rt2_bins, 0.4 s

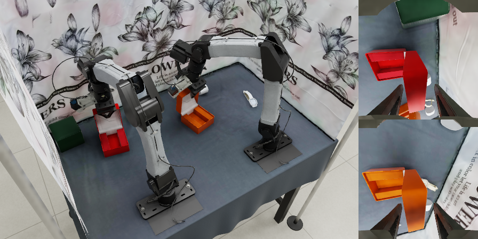R 317 -47 139, 27 5 -96, 94 22 27, 63. L 384 279 139, 24 -4 -97, 96 -16 24, 63. Camera -492 466 962, 60 -35 -72, -51 -86 0

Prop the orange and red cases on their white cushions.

0 128 128 128 127 128 128 89 128 128 128 128 128 128 88
